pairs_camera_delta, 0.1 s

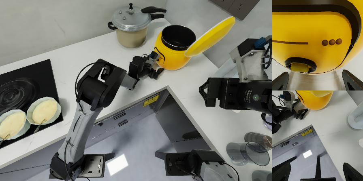R 234 0 315, 0 -11 99, 100 3 0, 92. L 131 -158 679, 78 -43 46, 60 71 -37, 92. Camera 562, 1 -46 -89

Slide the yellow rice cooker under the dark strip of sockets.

R: position x=+0 y=+0 z=+0 grip=+1 | L: position x=+25 y=-20 z=-20 rotation rx=+3.4 ry=+2.1 rz=-0.5 grip=-1
